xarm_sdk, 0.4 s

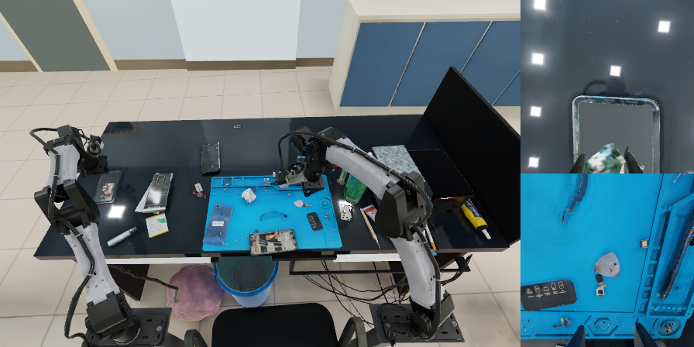R 394 -128 99, 7 11 -99, 99 11 8, 33. L 539 654 53, 39 8 -92, 8 -100 -6, 24. Camera -126 17 821, 64 1 -77, -1 -100 -2
right.set_servo_cartesian([394.0, -127.7, 99.4, 175.1, -5.5, 96.7])
right.set_gripper_position(304)
left.set_servo_cartesian([539.4, 654.4, 52.6, -176.5, -23.1, 3.3])
left.set_gripper_position(222)

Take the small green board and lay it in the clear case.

right.set_servo_cartesian([400.2, -140.7, 50.3, 176.1, -1.1, 98.7])
right.set_gripper_position(294)
left.set_servo_cartesian([532.7, 656.2, 22.8, -177.0, -20.0, 3.5])
left.set_gripper_position(201)
